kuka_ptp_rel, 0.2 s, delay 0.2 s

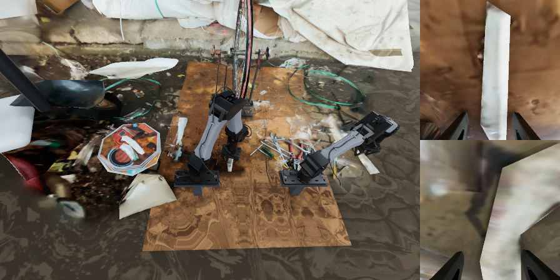R joints -63 165 136 -61 0 -68, 236 -705 14, -1 2 -100, 9 -100 -2, 66. L joints -44 122 44 -12 1 -29, 193 73 14, -2 2 -100, -25 -97 -1, 52. Camera -496 191 1057, 62 0 -78, 0 -100 0

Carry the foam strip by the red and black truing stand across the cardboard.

R: PTP_REL {A1 -0.02, A2 0.16, A3 -0.22, A4 0.40, A5 0.15, A6 -0.02}
R: GRIP(66.4)
L: PTP_REL {A1 0.00, A2 -0.13, A3 0.01, A4 -0.25, A5 0.01, A6 -0.01}
L: GRIP(51.6)
